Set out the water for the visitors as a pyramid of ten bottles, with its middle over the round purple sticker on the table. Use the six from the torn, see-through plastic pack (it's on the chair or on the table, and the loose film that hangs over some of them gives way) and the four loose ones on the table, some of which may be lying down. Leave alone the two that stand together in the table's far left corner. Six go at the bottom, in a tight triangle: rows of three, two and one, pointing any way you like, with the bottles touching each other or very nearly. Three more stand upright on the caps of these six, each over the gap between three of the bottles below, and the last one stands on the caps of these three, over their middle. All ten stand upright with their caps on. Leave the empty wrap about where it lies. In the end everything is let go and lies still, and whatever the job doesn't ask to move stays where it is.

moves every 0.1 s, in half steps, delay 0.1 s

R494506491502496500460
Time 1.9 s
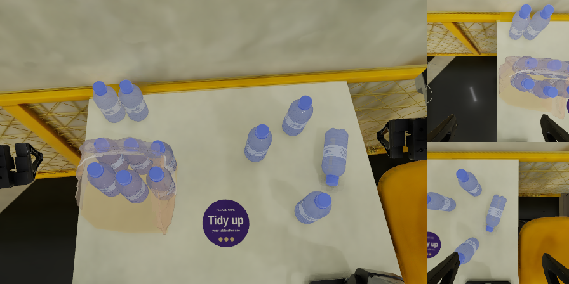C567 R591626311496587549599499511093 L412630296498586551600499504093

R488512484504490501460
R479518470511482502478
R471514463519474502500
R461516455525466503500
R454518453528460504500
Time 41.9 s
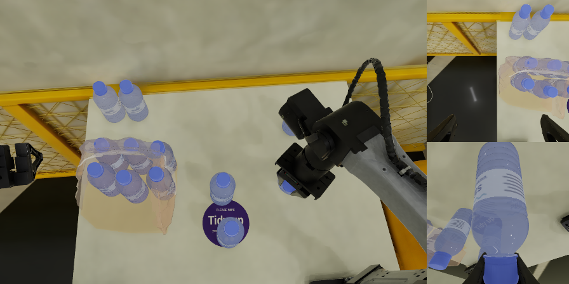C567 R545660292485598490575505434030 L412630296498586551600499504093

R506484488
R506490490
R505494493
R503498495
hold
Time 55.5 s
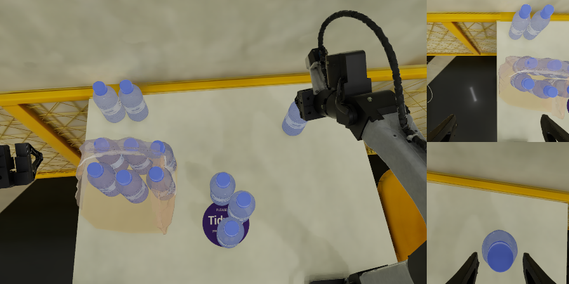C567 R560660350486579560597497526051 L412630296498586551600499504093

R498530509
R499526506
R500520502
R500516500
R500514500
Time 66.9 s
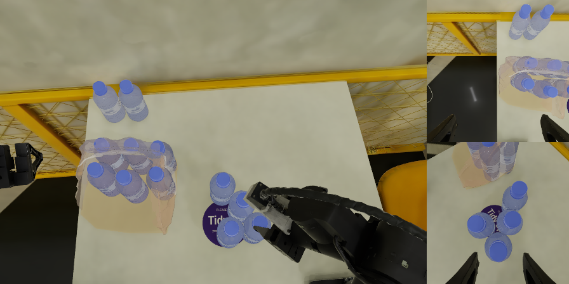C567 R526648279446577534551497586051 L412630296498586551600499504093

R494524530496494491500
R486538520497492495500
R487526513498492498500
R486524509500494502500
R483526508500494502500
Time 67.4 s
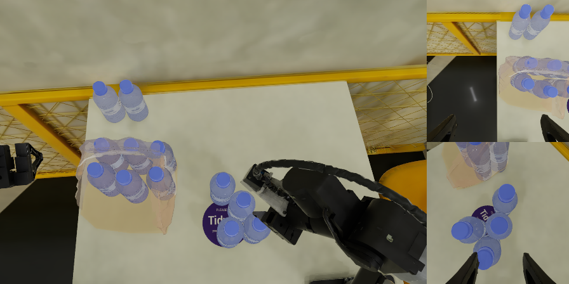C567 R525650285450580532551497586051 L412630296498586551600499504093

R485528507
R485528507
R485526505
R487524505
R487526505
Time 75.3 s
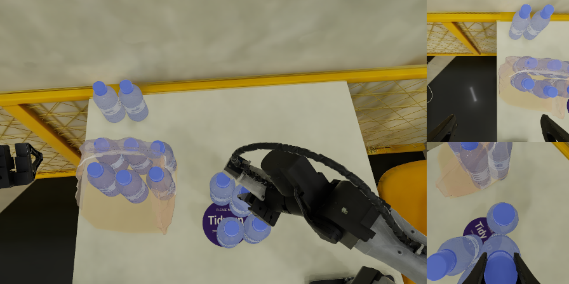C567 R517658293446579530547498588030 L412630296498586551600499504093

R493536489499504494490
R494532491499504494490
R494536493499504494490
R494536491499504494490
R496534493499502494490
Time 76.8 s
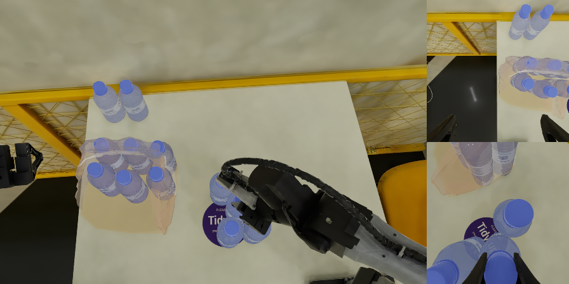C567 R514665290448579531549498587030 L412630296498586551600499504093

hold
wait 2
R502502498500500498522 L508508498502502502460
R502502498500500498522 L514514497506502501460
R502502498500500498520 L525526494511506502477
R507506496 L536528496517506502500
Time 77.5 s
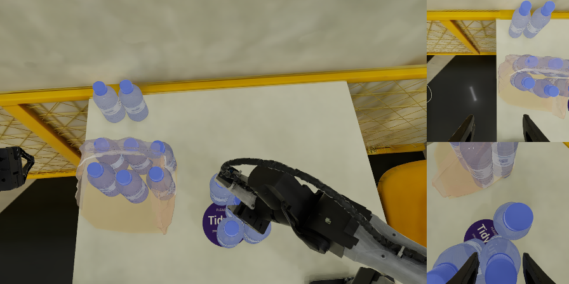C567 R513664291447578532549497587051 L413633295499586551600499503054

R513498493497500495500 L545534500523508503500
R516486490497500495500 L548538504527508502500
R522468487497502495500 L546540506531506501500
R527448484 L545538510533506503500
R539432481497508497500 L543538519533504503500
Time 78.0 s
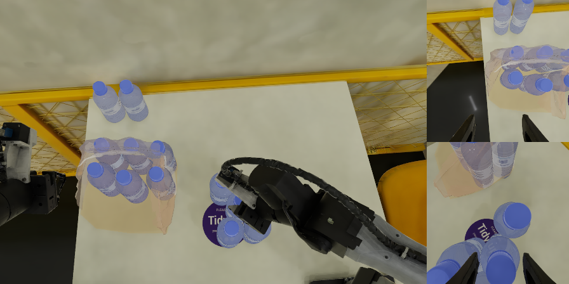C567 R514661291447579532549497587051 L424644291504581559600499494053

R548430477495512495500 L541538526533504501500
R563440480492520492500 L531540536529500500500
R576450483491524488500 L524542544527498500500
R589466494489528486500 L514542554523496501500
R597472505489530486500 L507542560520496499500
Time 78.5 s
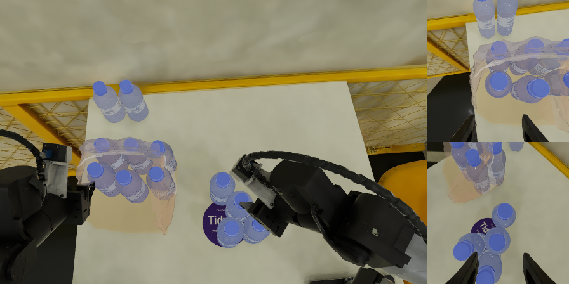C567 R521646289448577537556497583051 L433657292508574567599501487053

R602480516489532486500 L501520551518494500500
R600482516489532486500 L501498539516496498500
R598484515489530488500 L500486527512496499500
R595484513489530488500 L500486516510496500500
R595486511490528490500 L498490511506496501500
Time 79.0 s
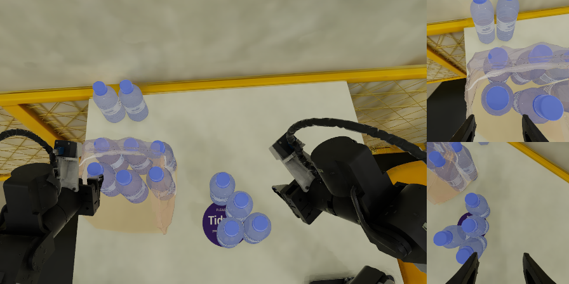C567 R538639295460580545573498569051 L433662298507570571599502488053

R590484510490526492500 L498492509506498501500
R590486510488526492500 L497496507
R586484509488524492500 L499498504
R582486508487522495500
R580490509487522495500
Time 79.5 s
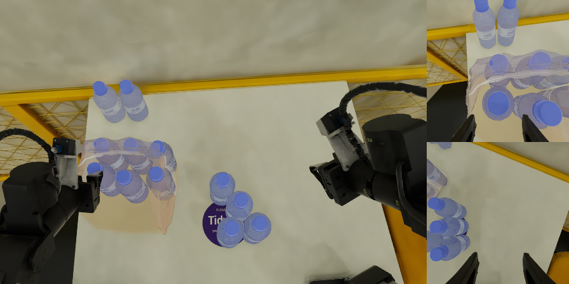C567 R556634301473581552587497549051 L433661299507568573599502489053

R578492509485520495500 L500504498
R576492508485520495500
R576490508485520497500
R574490508485520497500
R569492505485520499500
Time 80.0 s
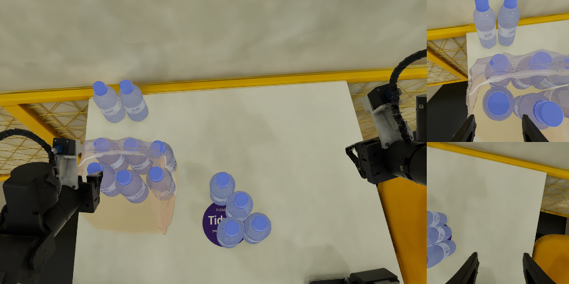C567 R574630307486583554595496530051 L433661299506568573599502489053

R556494504485516499500
R545498498486512501500
R527502492486506501500
R522504489488504503500
R518504490488504503500
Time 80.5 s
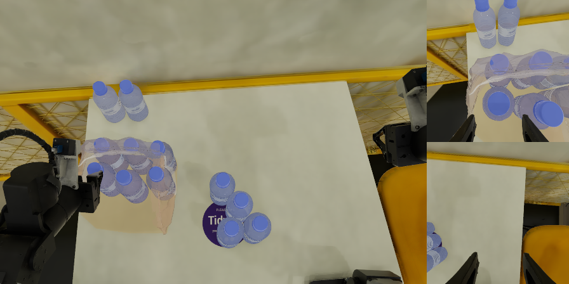C567 R585627310494584553598496518051 L433661299506568573599502489053

R521502491488506503500
R517502492490504502500
R516504490490504502500
R516504490490504502500
R515504493490504502500
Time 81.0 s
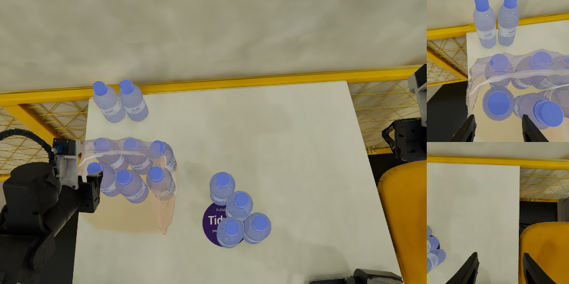C567 R589626311497585553599496513051 L433661299506568573599502489053

R513504493490502502500
R508508488490500502500
R505508487490500502500
R501508485490498502500
R501508485491498504500
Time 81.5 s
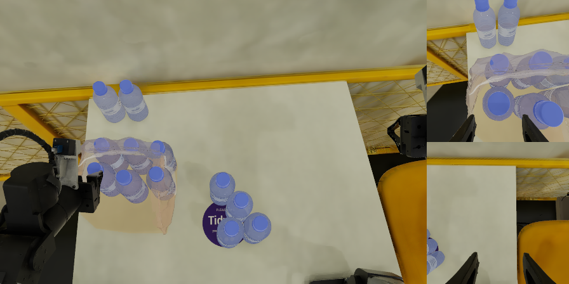C567 R591625312498585552599496510051 L433661299506568573599502489053

R501508485491498504500
R499508486491498504500
R497508488492498502500
R496506493
R499504494
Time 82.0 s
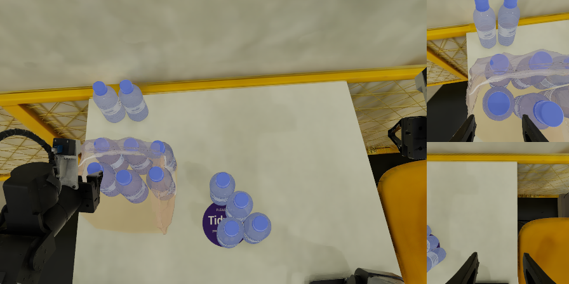C567 R591626311497587550599498511051 L433661299506568573599502489053

hold
hold
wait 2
L501506504
L502514508
L502524516
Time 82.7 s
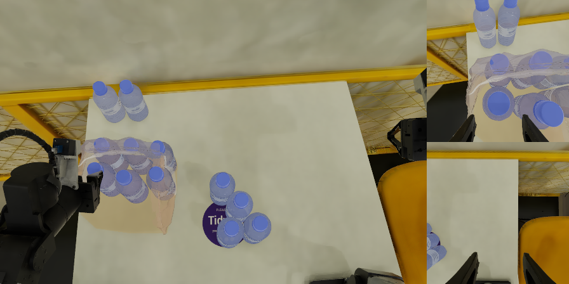C567 R591626310496587549599498511051 L433662299506568573599502489053

L503526524
L502520526
L502512526
L504506526506500499500
L504508526
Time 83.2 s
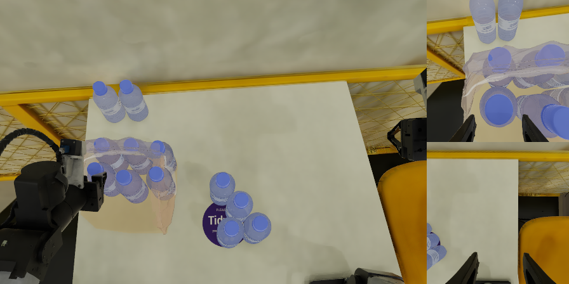C567 R591626310496587549599498511051 L433667301506570571599502489053

L503510524
L503510522
L503508522
L502506520
L502502516
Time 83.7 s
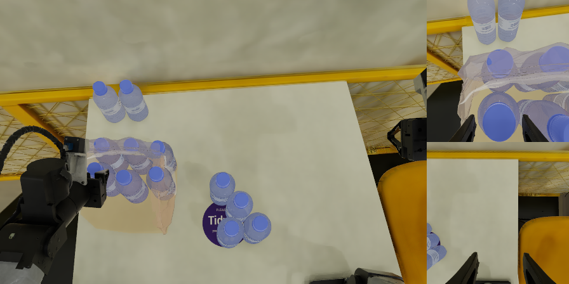C567 R591626310496587549599498511051 L433670303506570571599502489053

L501498514
L501496512
L500498510
L502498510
L502498508
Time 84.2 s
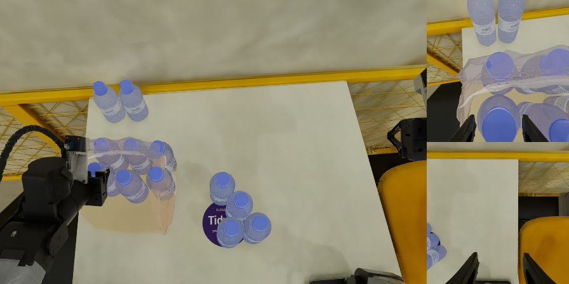C567 R591626310496587549599498511051 L433670304506569572599502489053

L501498506
hold
hold
hold
hold
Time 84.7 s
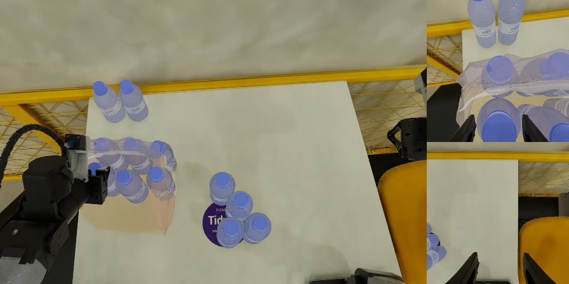C567 R591626311496587549599498511051 L434670305506568573599502489053

L500500500500500500460
L500500500500500500460
L500500500500500500466
L500500500500500500470
L500500500500500500470
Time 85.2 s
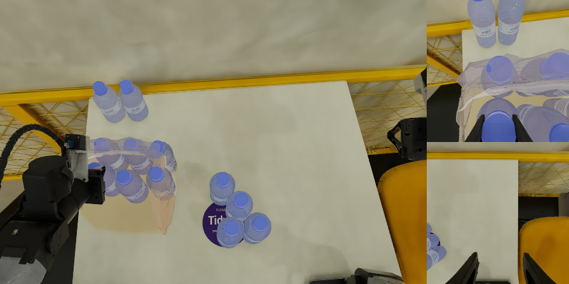C567 R591626311496587549599498511051 L434670305506568573599502489031

L500500500500500500470
L502484508506500499490
L502468518514500499490
L502448508516500498490
L500428498516500498490
L501410475516502498490
L499396457516504498490
L500392447518506500490
L500398438516508500490
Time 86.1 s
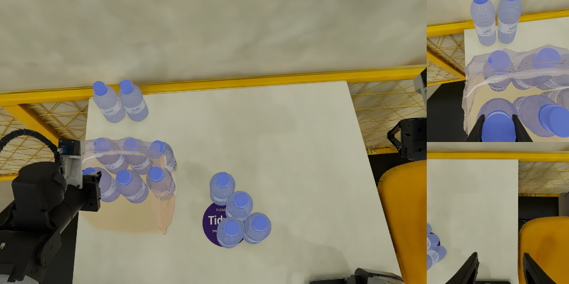C567 R591626311496587549599498511051 L433664299507568573599502489031

L505414431510510500490
L506424425508512500490
L515432423506516501490
L523436419504518501490
L541442429504522501490
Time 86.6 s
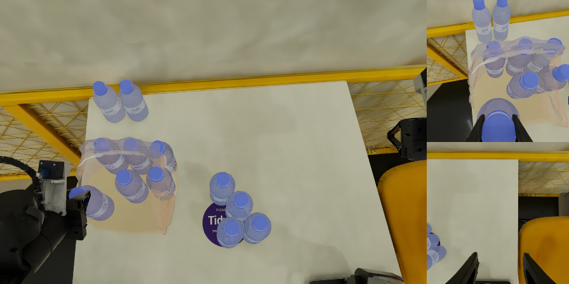C567 R591626311496587549599498511051 L434653285510568573599501485031

L558448440506526499490
L569458460508524498490
L569468478507516496490
L567470489509512496490
L565466498512508491490
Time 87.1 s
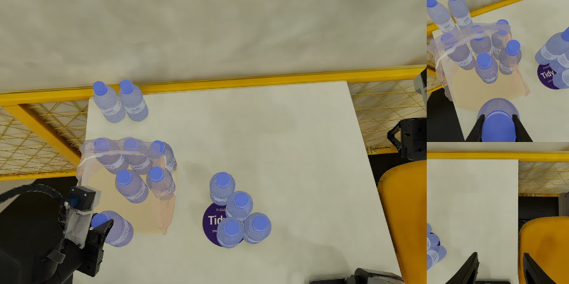C567 R591626311496587549599498511051 L450651272528571565591501460031

L566464503514508491490
L572462508516510488490
L579462515515512486490
L584464520517514484490
L591464520517516484490
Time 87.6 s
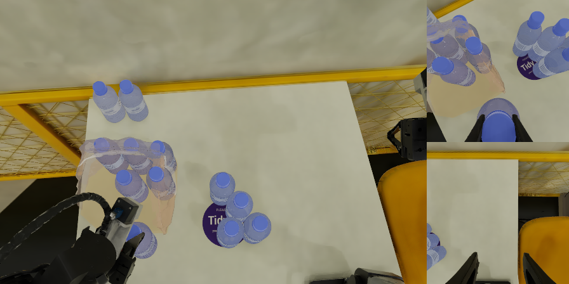C567 R591626311496587549599498511051 L465654268536574557583501445031

L594466518516516482490
L596470517516518482490
L598472517514518482490
L586476538515522484490
L578480556515528484490
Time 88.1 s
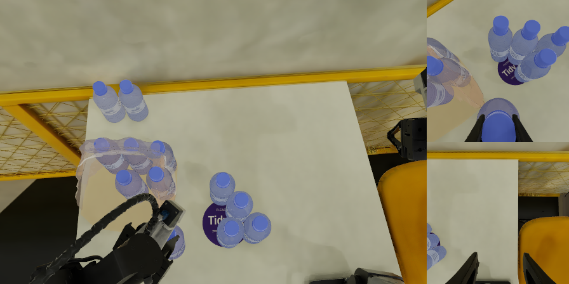C567 R591626311496587549599498511051 L481658268544575550574501433031

L565480569517530484490
L553480572519530485490
L547478561519530485490
L538470543517524486490
L540468532517518486490
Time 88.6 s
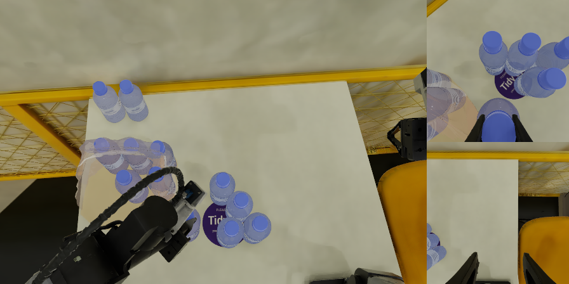C567 R591626311496587549599498511051 L488663278550575544566501425031

L541470526515514486490
L539472526515510486490
L537472527515508486490
L532468525515508486490
L532468525513506487490
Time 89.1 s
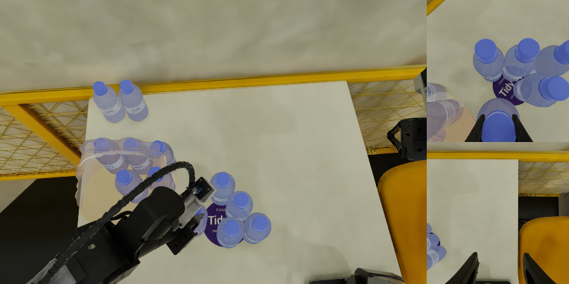C567 R591626311496587549599498511051 L492665280553574542561501421031

L532470524513506487490
L532470524513506487490
L528464522515506484490
L525460519515504484490
L520460518513504487490
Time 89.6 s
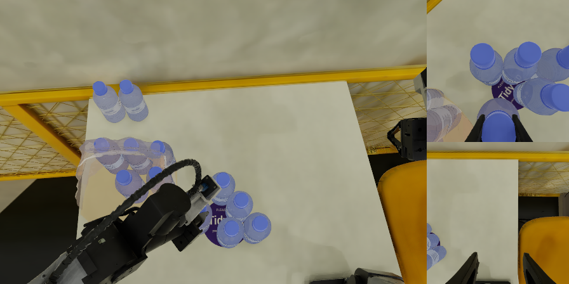C567 R591626311496587549599498511051 L494666282553574541560501420031

L518462516513504487490
L518464516512504489490
L518462514512504489490
L516464515512504489490
L513468513510502490490
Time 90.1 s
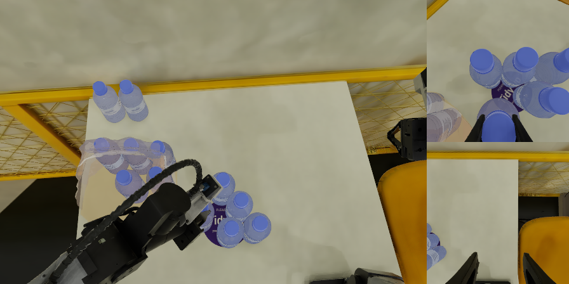C567 R591626311496587549599498511051 L496665282555572542559501419031

L508472510508500492490
L506476509505500493490
L501482506
L501486504
L500492500
